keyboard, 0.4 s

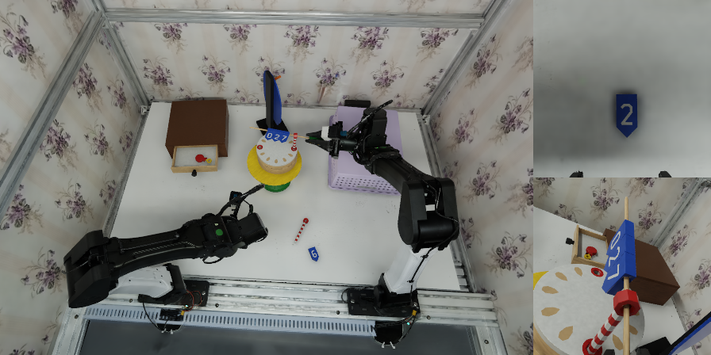R 124 727 557, -96 13 23, 15 -45 88, 11. L -107 852 322, -2 84 54, 99 10 -12, 40. Camera 950, -1 86 50, 100 1 0

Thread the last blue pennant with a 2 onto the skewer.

R> x11 L> a11 f13 s14 k1 e1 j1
